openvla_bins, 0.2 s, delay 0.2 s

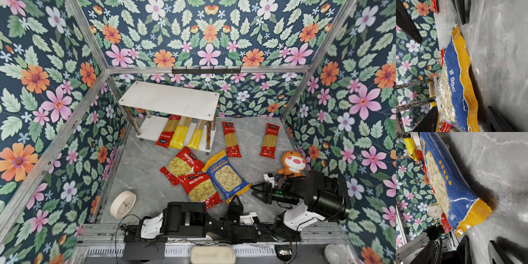R 293 309 851, -88 -2 48, 31 74 59, 58. L 189 351 824, 27 -50 82, -11 83 54, 56. Camera 897, -1 -63 -78

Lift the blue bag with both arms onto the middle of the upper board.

128 128 128 128 128 128 156 125 120 134 128 128 128 156
